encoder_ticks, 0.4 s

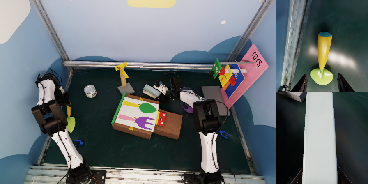R joints 14 133 95 -19 -31 -35, 505 -85 20, 31 62 -72, 86 -50 -5, 44. L joints 29 129 114 -77 0 6, 374 504 76, -5 -1 -100, 37 -93 -1, 53. Camera -100 17 963, 56 4 -83, 4 -100 -1
2212,3561,3124,1830,1696,1645,44,2378,3514,3343,1167,2043,2117,53

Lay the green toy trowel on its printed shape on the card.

2208,3560,3120,1879,1692,1652,33,2378,3519,3323,1173,2044,2134,54
